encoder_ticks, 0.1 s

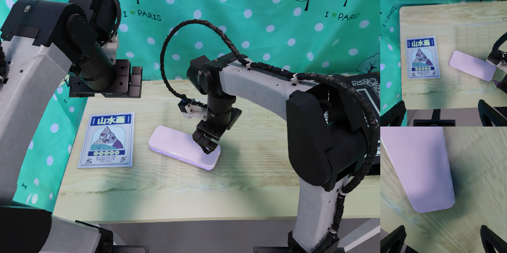R joints 33 106 84 -66 1 -24, 297 -44 89, 3 1 -100, 83 -56 2, 93. L joints -15 79 98 -85 -8 -13, 275 179 291, 43 2 -90, 0 -100 -3, 93. Camera -132 -2 700, 61 4 -79, 2 -100 -4
2419,3256,3003,1299,2056,1778,93,1876,2943,3163,1080,1960,1899,93

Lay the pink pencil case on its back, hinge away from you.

2445,3304,3041,1300,2055,1741,93,1876,2943,3163,1080,1960,1899,93
